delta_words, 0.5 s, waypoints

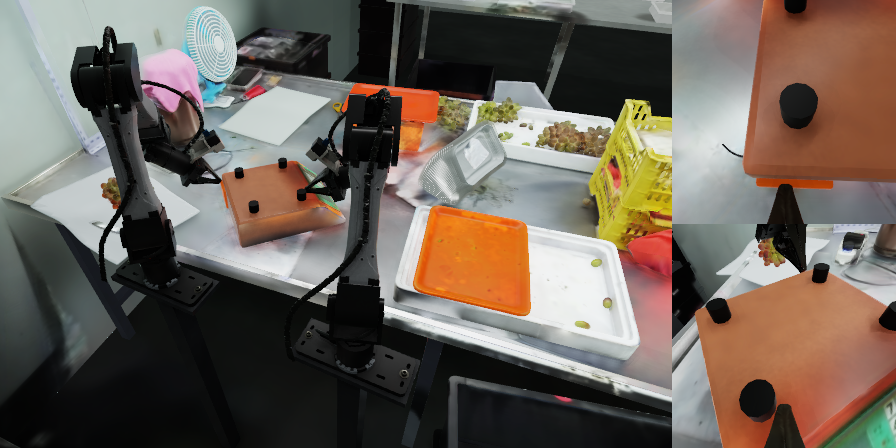R -66 622 841, -90 42 9, 13 6 99, 0. L -318 643 910, 67 69 28, 39 -1 -92, 0. Camera 731, 0 66 75, 100 0 0

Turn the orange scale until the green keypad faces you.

R right 10 up 4 away 3 tipaway 1 cw 1 L left 9 up 2 near 1 tipnear 1 ccw 1
